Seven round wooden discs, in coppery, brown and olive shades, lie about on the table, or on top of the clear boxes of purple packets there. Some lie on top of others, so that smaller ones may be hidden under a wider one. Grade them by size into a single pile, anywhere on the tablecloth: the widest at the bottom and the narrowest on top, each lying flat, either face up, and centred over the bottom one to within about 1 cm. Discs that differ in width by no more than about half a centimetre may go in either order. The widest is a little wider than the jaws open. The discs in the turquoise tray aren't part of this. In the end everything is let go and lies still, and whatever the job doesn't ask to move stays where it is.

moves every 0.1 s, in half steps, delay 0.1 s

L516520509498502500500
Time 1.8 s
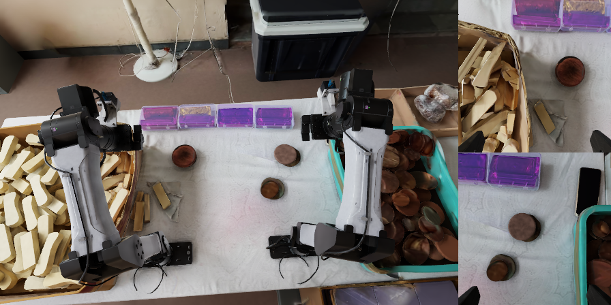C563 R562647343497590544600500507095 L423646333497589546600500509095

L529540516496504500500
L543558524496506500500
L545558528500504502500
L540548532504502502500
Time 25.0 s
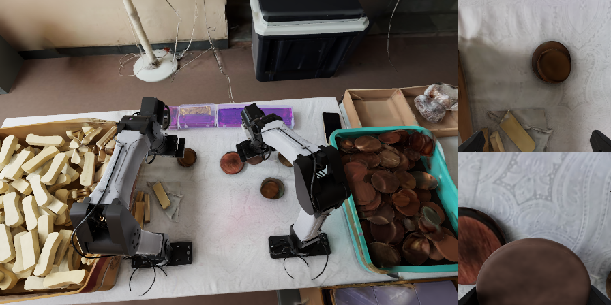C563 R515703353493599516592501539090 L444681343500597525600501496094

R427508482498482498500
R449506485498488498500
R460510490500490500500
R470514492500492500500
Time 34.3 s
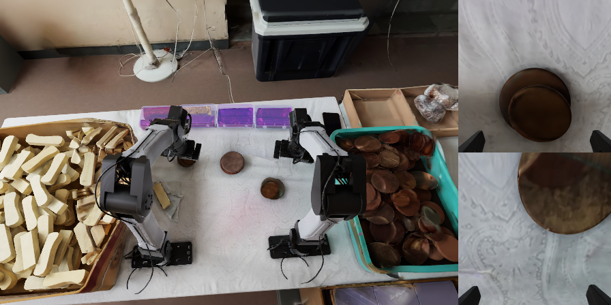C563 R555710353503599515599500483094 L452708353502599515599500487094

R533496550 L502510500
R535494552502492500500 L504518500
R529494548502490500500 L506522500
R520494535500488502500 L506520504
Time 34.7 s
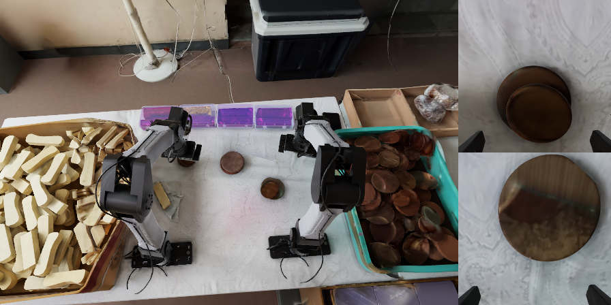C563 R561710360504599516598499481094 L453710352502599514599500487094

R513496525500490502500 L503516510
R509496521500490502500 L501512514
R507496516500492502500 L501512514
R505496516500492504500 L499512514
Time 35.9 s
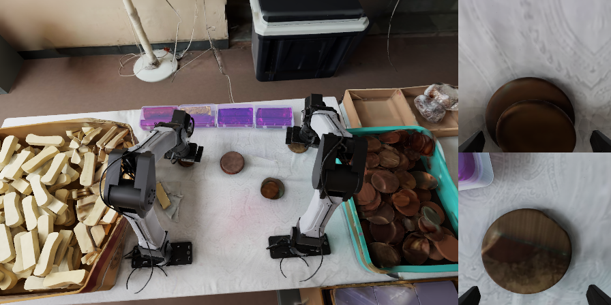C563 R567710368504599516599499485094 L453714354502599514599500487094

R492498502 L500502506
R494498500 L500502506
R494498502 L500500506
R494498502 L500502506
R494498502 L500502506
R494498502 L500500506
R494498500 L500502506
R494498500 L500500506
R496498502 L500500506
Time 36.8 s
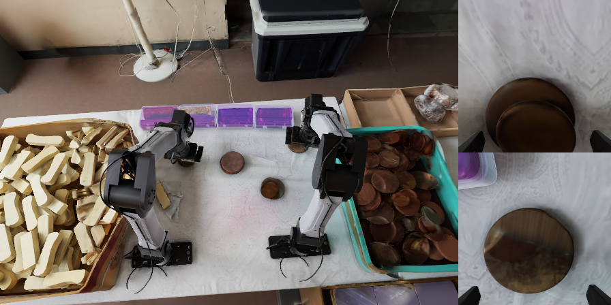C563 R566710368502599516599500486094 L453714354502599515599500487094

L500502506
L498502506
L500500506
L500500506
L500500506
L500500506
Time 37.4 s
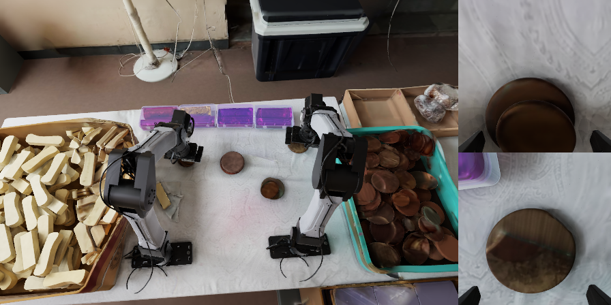C563 R566710368502599516599500487094 L453714354502599515599500487094

L500500506
L500500506
L500500504
L498500504
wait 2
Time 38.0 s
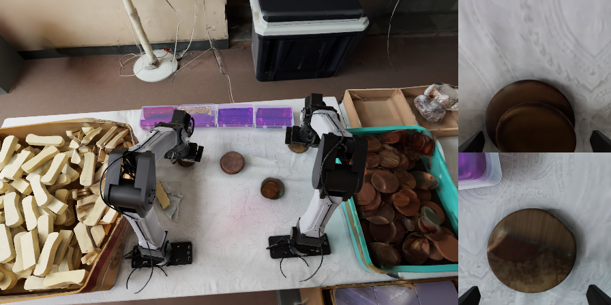C563 R566710368502599516599501487094 L453715354502599515599500488094

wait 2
L498500500500500500494
L498500500500500500494
L498500500500500500489
L498500500500500500489
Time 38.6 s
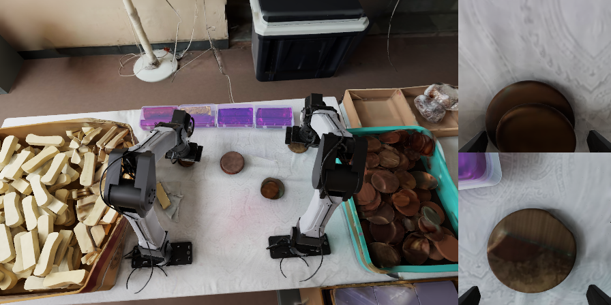C563 R566710368502599516599501487094 L453715354502599515599500488085

L498500500500500500489
L500500500500502500489
L500500500500502500489
L500500500500502500489
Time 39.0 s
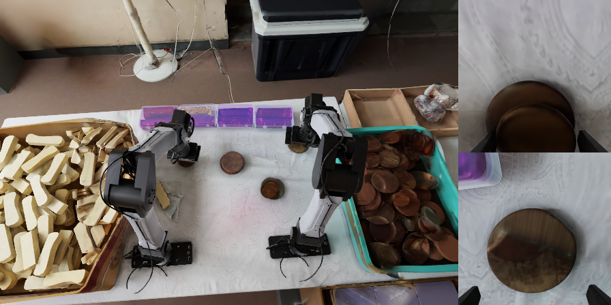C563 R566710368502599516599501487094 L453715354502599515599500488068

L500500500500500500489
L500500500500500500489
L500500500500500500494
L500500500500500500494
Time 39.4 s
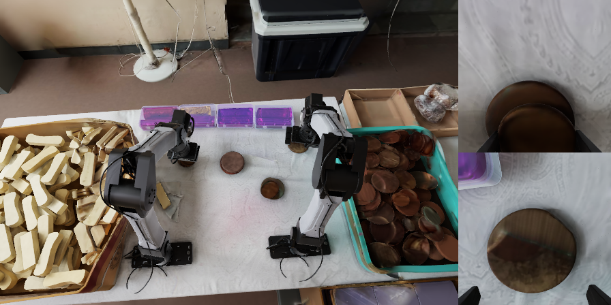C563 R566710368502599516599501487094 L453715354502599515599500488064

L507476490500504500494
L513452481500506500504
L528444457500514500500
L545438440504520500500
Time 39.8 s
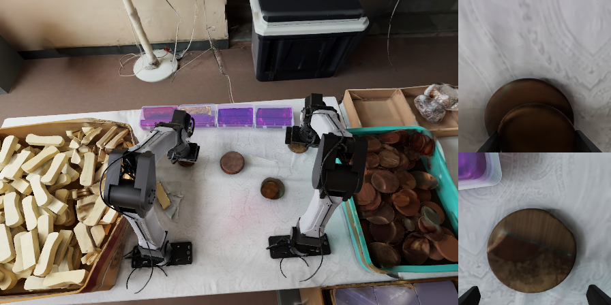C563 R566710368502599516599501487094 L455713352502599514599500486064

L552444431504524500500
L552468423502524500500
L546488420498522500500
L544496424498520500500
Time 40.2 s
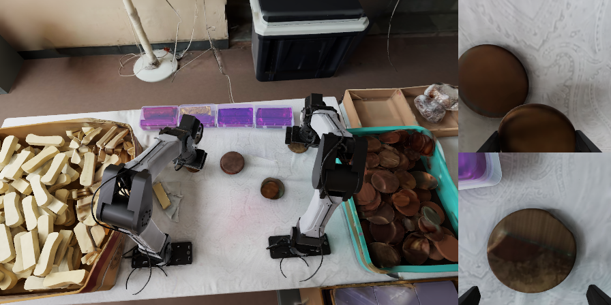C563 R566710368502599516599501487094 L463708343504599515597500474064

L531492450502514500500
L524500467504512498500
L517508477504508498500
L517514479504508498500
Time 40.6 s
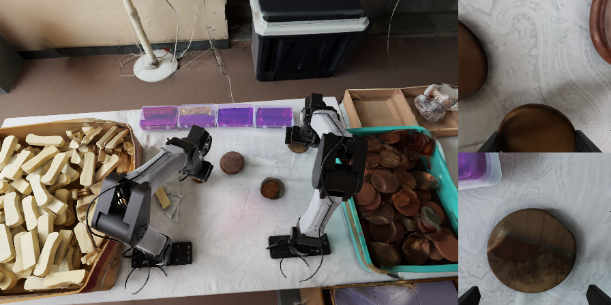C563 R566710368502599516599501487094 L468710334505599512594500465064

L519510485506508498500
L516504493508508496500
L514500497508506496500
L510500503508504496500
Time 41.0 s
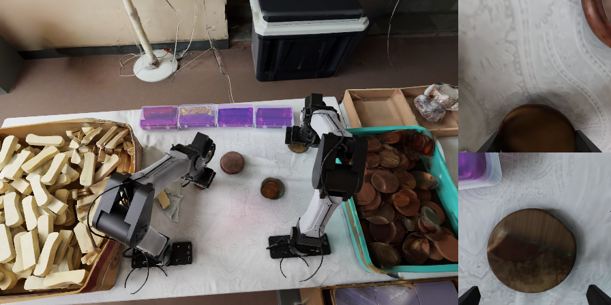C563 R566710368502599516599501487094 L470714330505599511592500461064

L510500505508502496500
L508502506508502496500
L506506504506502498500
L506502504
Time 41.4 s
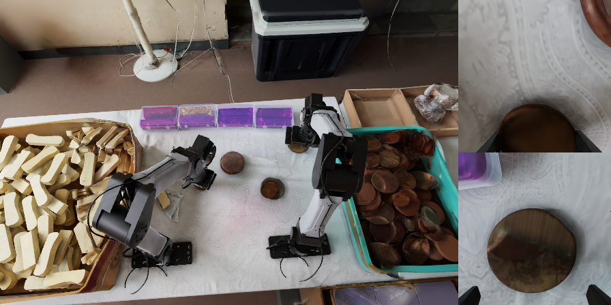C563 R566710368502599516599501487094 L470716330505599513592500461064

L506498504
L504496502
hold
hold
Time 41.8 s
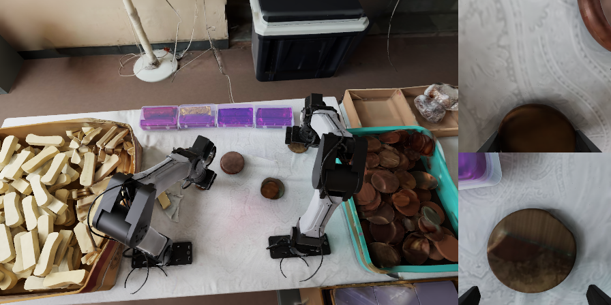C563 R566710368502599516599501487094 L471716330506599514592500460064

hold
L502500500
hold
L500500500502500500531
L500500500502500500531
L500500500502500500519
hold
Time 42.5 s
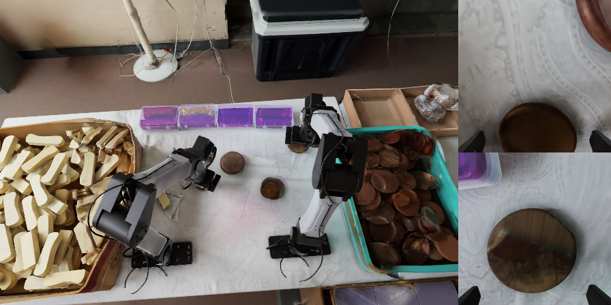C563 R566710368502599516599501487094 L471717330506599514592500460094

hold
hold
L498468498
L498438496
L498426498
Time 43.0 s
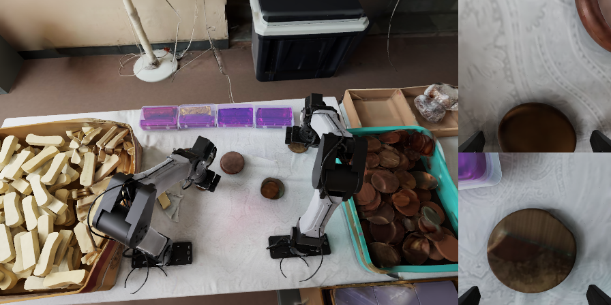C563 R566710368502599516599501487094 L471716330506599514592500460094

L486412497504494498500
L469414488502490500500
L467436484500490500500
R500510500 L455436484500484500500
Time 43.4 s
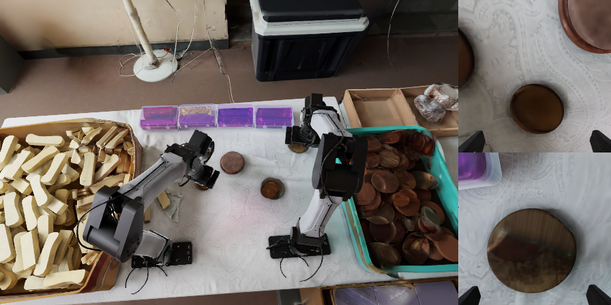C563 R566710368502599516599501487094 L469703329507598517592500461094

R498520500 L447434483502478500500
R498524500 L447434483504478500500
R498530500 L447430485506478498500
R498530500 L451440483504480498500
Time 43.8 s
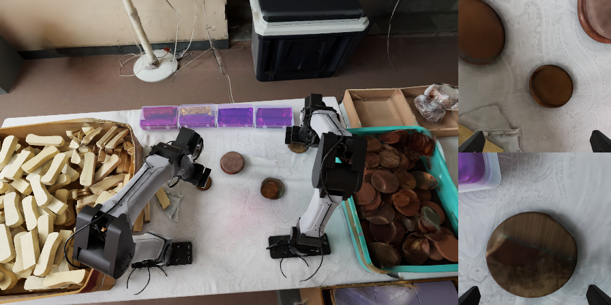C563 R566711369502599517599501487094 L462695327507598520595500470094

R498528502 L453446485502480500500
R498524500 L461454486502484500500
R498518500 L470460490502486500500
R498514502 L470470490502488500500
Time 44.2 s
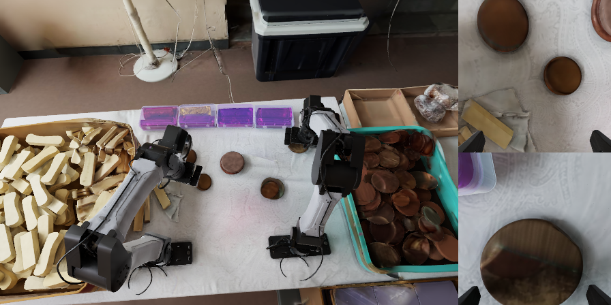C563 R566714370502599516599501487094 L457690325505598521597500477094

R500512504 L472474493504490500500
R500512508 L472478495504490500500
R499508510 L474480495504492500500
R499504514 L476484495504492500500
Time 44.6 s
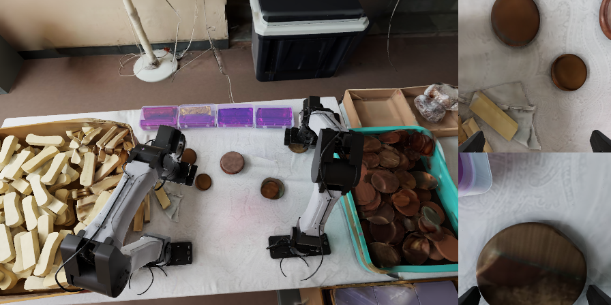C563 R566716370501599515599501487094 L454688324505597522598500481094

R499502512 L476486493502494500500
R499504510 L478486493
R500504506 L482490493
R500504504 L488492493
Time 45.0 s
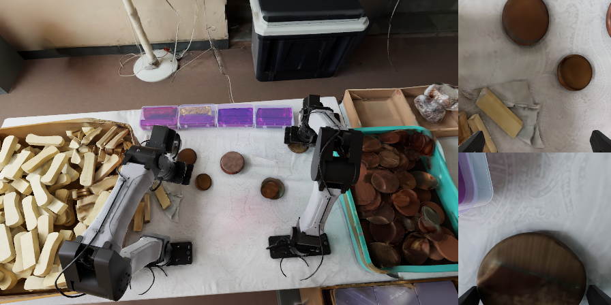C563 R566716372501599515599501487094 L451687324504597523599500485094

L492492496
L492492496
L492492496
L492492496
L492492496
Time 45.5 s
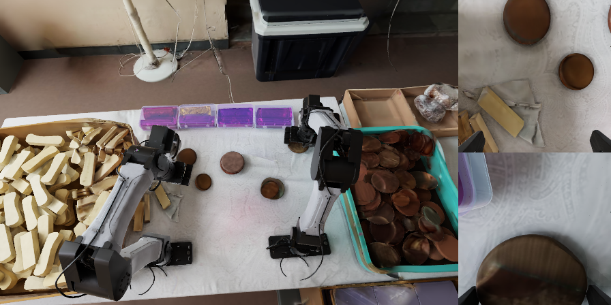C563 R566716372501599515599501487094 L451687324504597523599500484094

L494492496
L498494498
L500496500
L500496502
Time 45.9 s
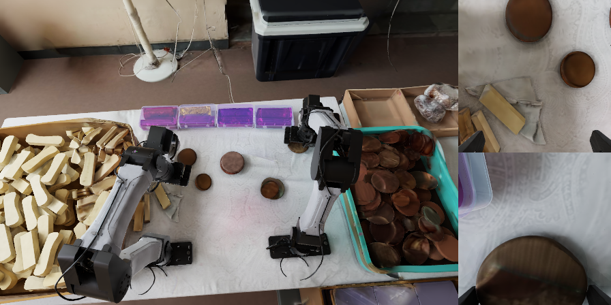C563 R566716372501599516599501487094 L450686323503597523599500485094

L500496502
L500496502
L500496504
L500496504
L500496504
L500496504
L500496504
L500496504
L500496504
L500496504
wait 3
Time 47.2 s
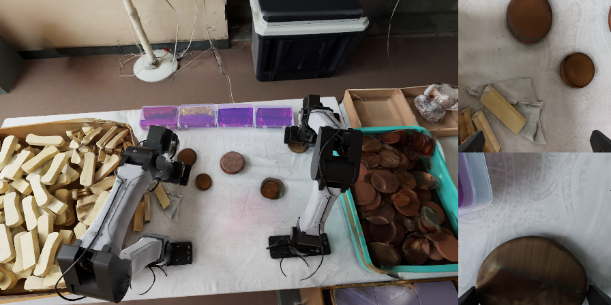C563 R566716372501599516599501487094 L450685323503597524599500485094

hold
R500500498500500500494
R500500500500500500494
R498500500500500500489
R500500498498500500489
R500500500500500500489
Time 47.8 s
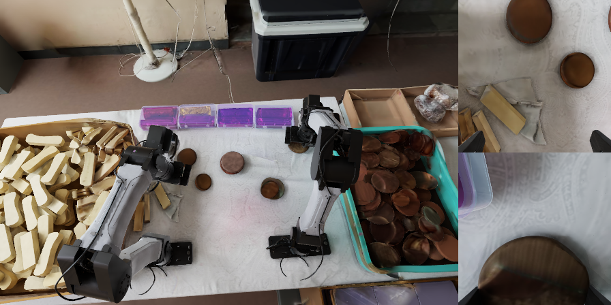C563 R566716372501599516599501487087 L450685323503597524599500485094

R500500498500500500494
R500500498500500500494
R494472496498498500494
R488446493498496500504
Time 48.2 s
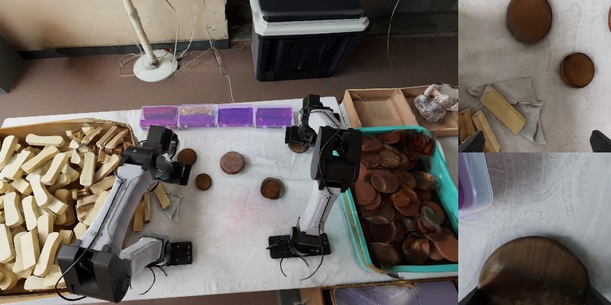C563 R566716373501599516599501487087 L450685323503597524599500485094

R457424484500488500500
R424412468500480500500
R402424457500476500500
R402442457502480500500
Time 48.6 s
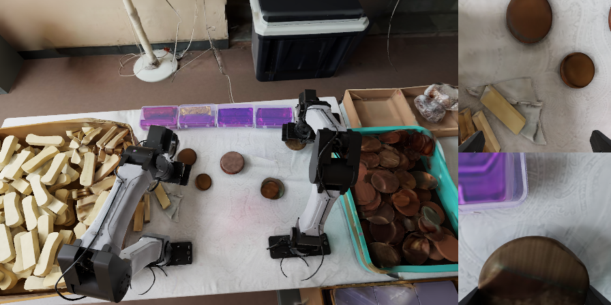C563 R557707371500599516600501497087 L450686323503597524599500485094

R414466457500484500500
R420482454498488500500
R422488452498488498500
R422486456500488498500
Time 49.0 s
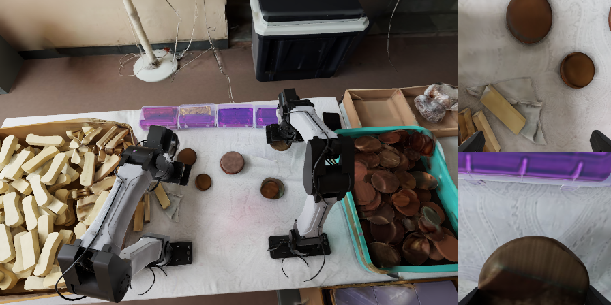C563 R542704367498599515600501508087 L450686323503597524599500485094

R422482458502488498500
R424482460502488498500
R426482460502490498500
R426484458502490498500
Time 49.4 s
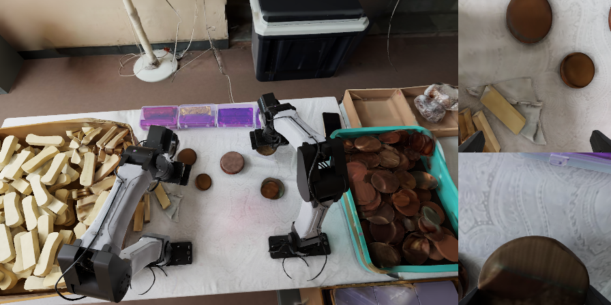C563 R527704362496599515598501518087 L450686323503597524599500485094

R426484458502490500500
R428482460502490500500
R428484462502488500500
R426484464502488498500
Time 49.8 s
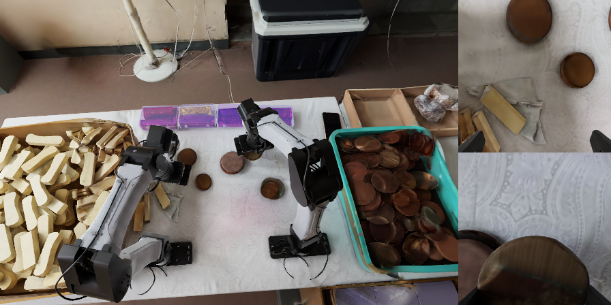C563 R514704356495599514596501527087 L450686323503597524599500485094

R429486470504490498500
R451488481502494498500
R467506484500496498500
R475516487500498496500
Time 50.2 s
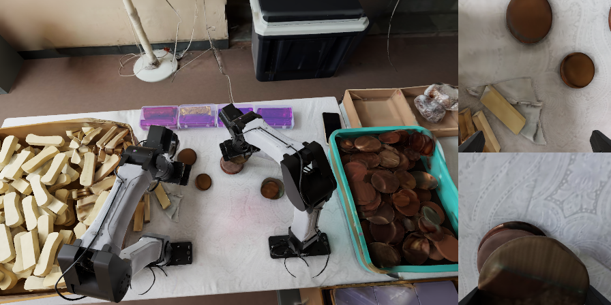C563 R503702352493599515594502534087 L450686323503597524599500485094

R475520487500496496500
R475520487
R480516491502496498500
R486512495
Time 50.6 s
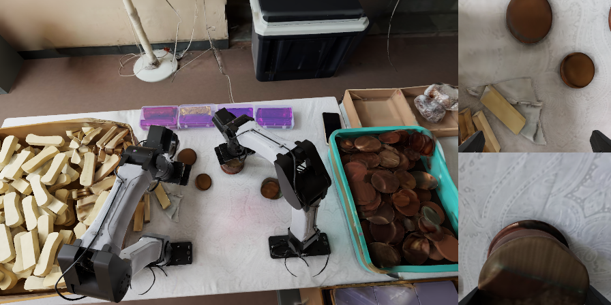C563 R499705350494599513593501537087 L450686323503597524599500485094

R494514496
R498520496
R504524494
R506528494
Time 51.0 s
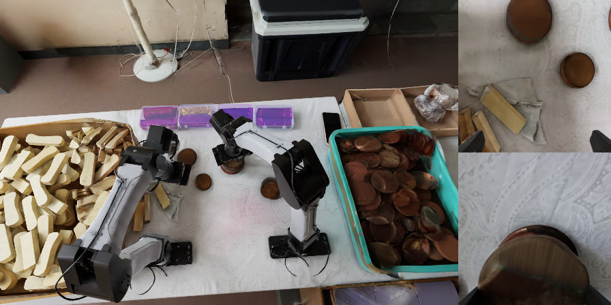C563 R497706350493599515593501538087 L450686323503597524599500485094

R504522492
R504514494
R504508494
R506508492
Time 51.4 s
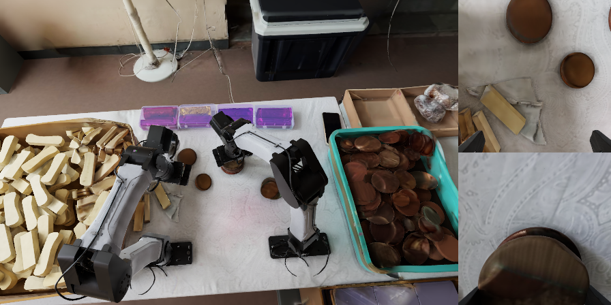C563 R497708350493599514593501538087 L450686323503597524599500485094

R506508492
R506508492
R506508492
R506508492
R506508492
R506506492
R504504494
hold
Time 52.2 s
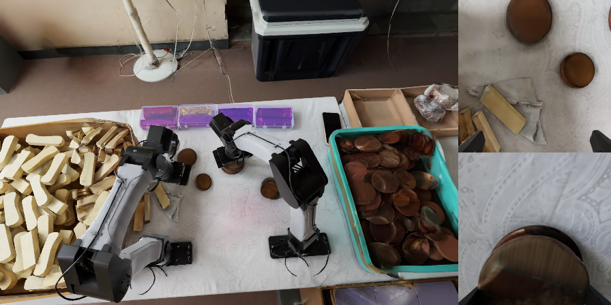C563 R498709349494599514593500537087 L450686323503597524599500485094

hold
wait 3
R500500500
R500500500500500500514
R500498500500500500508
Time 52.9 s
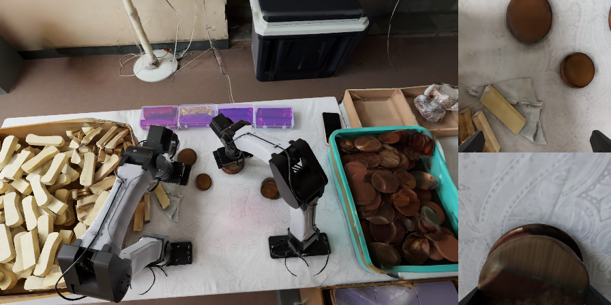C563 R498710349495599514593500537088 L450686323503597524599500485094

R498498502500500500506
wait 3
R505462486
R509426472
R532420458
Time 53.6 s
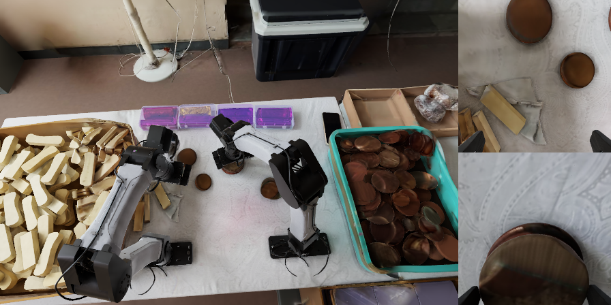C563 R499709347496599513593499537094 L450686323503597524599500485094

R553424453504498504500
R552452461
R563486451
R569502452496496498500
